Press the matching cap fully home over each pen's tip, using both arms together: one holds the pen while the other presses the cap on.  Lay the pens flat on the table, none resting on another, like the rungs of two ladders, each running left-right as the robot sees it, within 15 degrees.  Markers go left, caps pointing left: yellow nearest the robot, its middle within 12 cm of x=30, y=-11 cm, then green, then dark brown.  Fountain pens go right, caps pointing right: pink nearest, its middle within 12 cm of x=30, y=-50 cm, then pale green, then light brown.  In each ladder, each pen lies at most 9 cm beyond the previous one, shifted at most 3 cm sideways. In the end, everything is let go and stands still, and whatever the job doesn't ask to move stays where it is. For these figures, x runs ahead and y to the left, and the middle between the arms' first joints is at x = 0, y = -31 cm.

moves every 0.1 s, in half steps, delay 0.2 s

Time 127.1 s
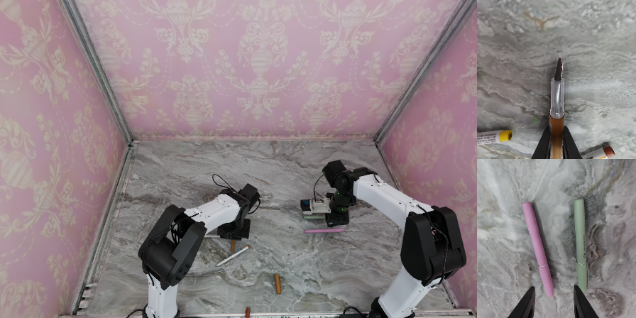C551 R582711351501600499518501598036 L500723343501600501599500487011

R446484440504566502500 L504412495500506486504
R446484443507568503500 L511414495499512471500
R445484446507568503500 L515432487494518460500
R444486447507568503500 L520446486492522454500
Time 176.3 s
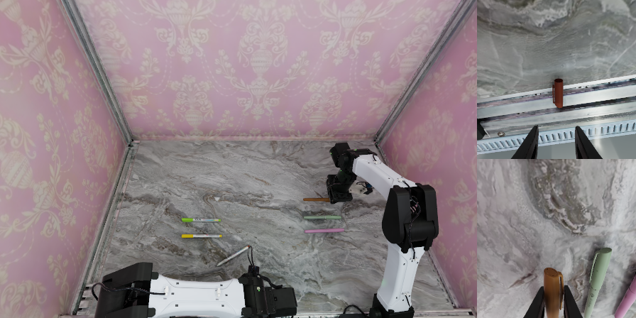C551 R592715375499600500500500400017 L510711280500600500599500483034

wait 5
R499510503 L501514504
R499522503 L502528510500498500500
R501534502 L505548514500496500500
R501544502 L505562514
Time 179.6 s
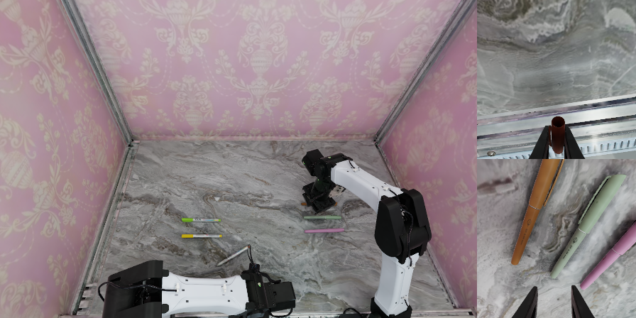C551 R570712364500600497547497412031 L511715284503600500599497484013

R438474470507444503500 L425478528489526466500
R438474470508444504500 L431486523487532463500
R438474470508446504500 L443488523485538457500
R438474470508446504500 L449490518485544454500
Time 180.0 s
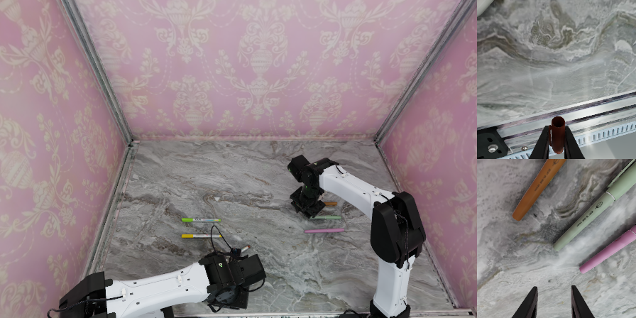C551 R560712358501600497569497428031 L499709292517599498597483483013

R436476471508446504500 L453490516483546451500
R436476471508444504500 L455488512483550448500
R435476472508444504500 L458486510484552445500
R431476475508444504500 L461484507486554441500
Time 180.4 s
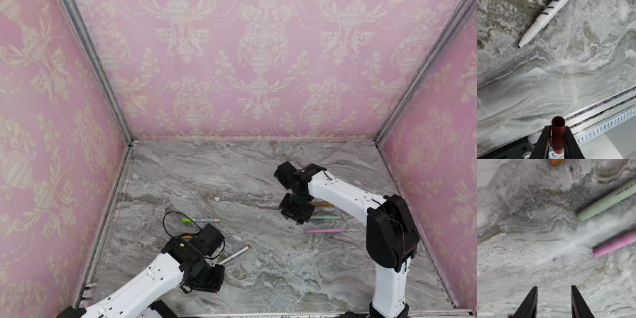C551 R550711353501600497586497450031 L486709301533594490592465480013

R431478477508446504500 L465478512487552439500
R431482477507446503500 L467468523492548435500
R434490475503446501500 L466464528493544437500
R436494471502444499500 L461464527492538440500
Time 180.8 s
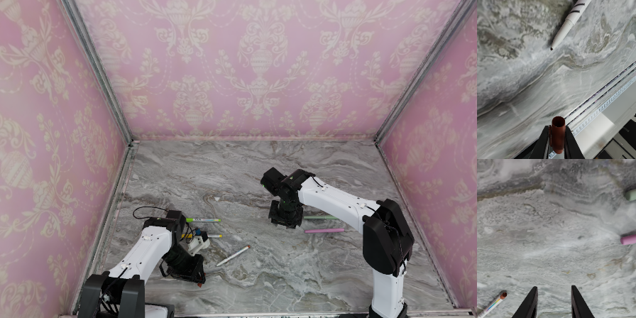C551 R540710348500600499597500476031 L476712305549582471579444475013

R438494470502444499500 L463464523492532447500
R438492467503444501500 L463464521492526457500
R437490468503444501500 L472464509493520469500
R437490468503444501500 L480466502492514479500
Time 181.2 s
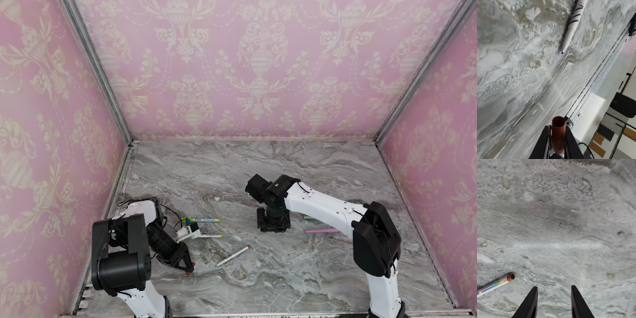C551 R529710343499600499600501503031 L467712313562567459559426468013

R434490468503444501500 L492466491493508486500
R436492467502444499500 L501468487492506489500
R438492467502454499500 L507470485492502491500
R447492469502464499500 L508472487490500492500
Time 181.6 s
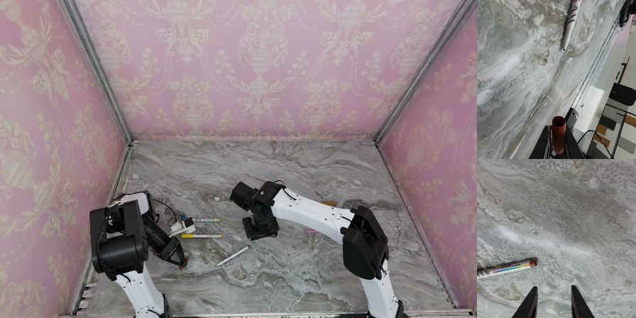C551 R519710338499600500595501530031 L462711316564563455551422463013

R457490474502472499500 L508472487490500492500
R469490480502480499500 L508472487490500492500
R473490485502486499500 L508476490491500494500
R478490486502492499500 L507480493492498496500
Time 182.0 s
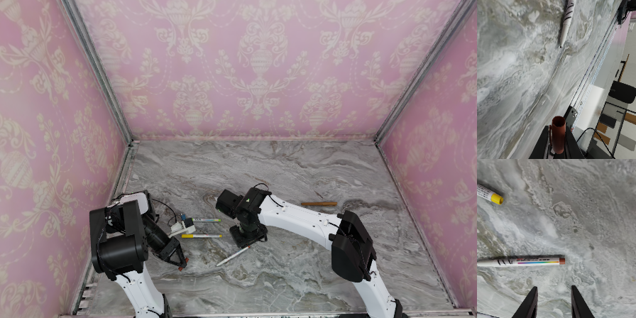C551 R510711333499600499588501548031 L462710315564562454549421463013

R479490488502494499500 L505486497495498496500
R481490486 L504492499
R481490486 L504496502
R479492488 L502500503
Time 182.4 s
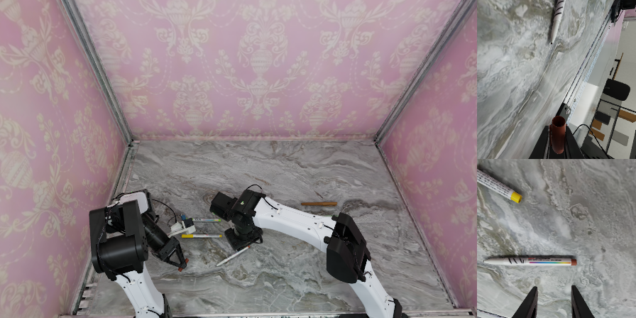C551 R507711332499600499586501551031 L463708314565559451548419466013

R483492490502498499500 L502500503
R487492492502454499500
R494490495504410499500
R497490495504374499500
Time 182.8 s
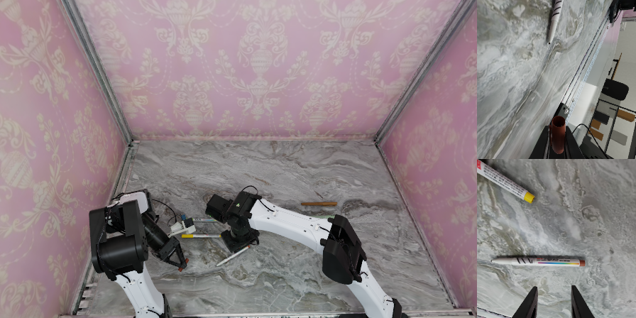C551 R504711331499600499584501554031 L463707314565558451548419467013

R497490495504356499500
R495490493504346499500
R497490492504340499500
R497490492504338499500
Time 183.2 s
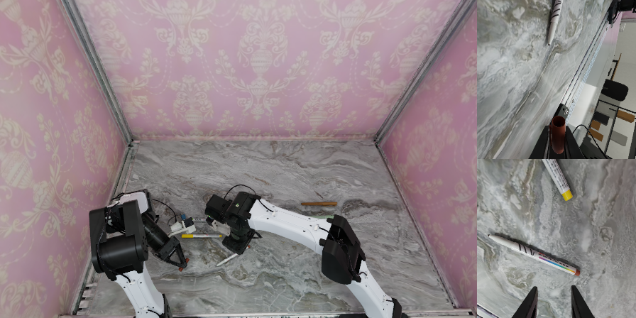C551 R504711331500600500544500590031 L463707314566558452547418467013

R497490492503336498500
R497490492502380499500
R496490491500424500500
R494490492501460502500
